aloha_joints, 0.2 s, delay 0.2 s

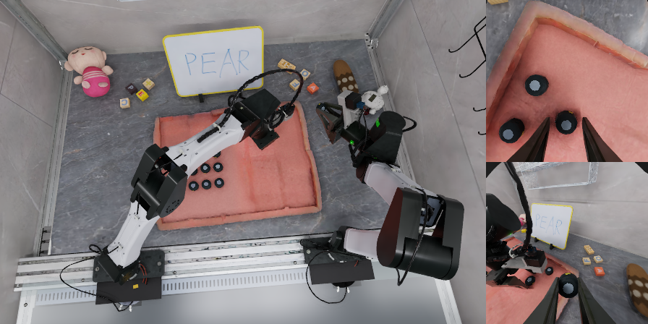R joints -17 84 29 37 -52 -13, 377 -281 160, 80 57 -19, 58 -82 -1, 27. L joints -49 140 118 -46 5 12, 365 -131 32, 18 -36 -92, -88 -47 0, 48. Camera 26 -27 827, 30 -2 -95, -8 -100 0
[-0.853, 2.441, 2.063, -0.797, 0.085, 0.218, 0.51, -0.305, 1.474, 0.513, 0.654, -0.900, -0.229, 0.29]

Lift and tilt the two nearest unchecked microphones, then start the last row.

[-0.853, 2.447, 2.031, -0.763, 0.085, 0.218, 0.38, -0.305, 1.474, 0.514, 0.654, -0.900, -0.229, 0.18]
